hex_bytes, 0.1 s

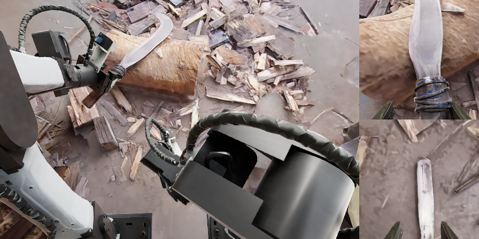R -3 659 103, -12 95 29, 95 2 32, 43. L -196 564 370, 41 71 58, 80 4 -60, 60. Camera 725, 2 93 36, 100 -2 0

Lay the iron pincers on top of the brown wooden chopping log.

8CE8DC7A578981D97A87D7DF83E74980C78D7CC5B9
